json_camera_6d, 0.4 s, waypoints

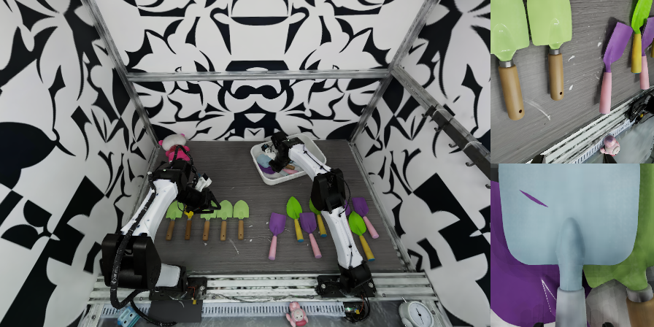R 161 19 1065, -8 37 92, 72 -62 31, 38. L -116 169 777, 64 49 60, 77 -41 -49, 37. Camera 884, 0 -63 -78
{"right": {"position": [0.161, 0.019, 1.065], "rotation": [-0.686, -0.694, 0.219, 0.723, -0.615, 0.314], "gripper": 0.038}, "left": {"position": [-0.116, 0.169, 0.777], "rotation": [-0.006, -0.773, 0.634, 0.770, -0.408, -0.490], "gripper": 0.037}}

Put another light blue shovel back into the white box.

{"right": {"position": [0.161, 0.025, 1.077], "rotation": [-0.686, -0.695, 0.214, 0.721, -0.614, 0.320], "gripper": 0.038}, "left": {"position": [-0.116, 0.169, 0.777], "rotation": [-0.007, -0.772, 0.636, 0.771, -0.409, -0.488], "gripper": 0.038}}
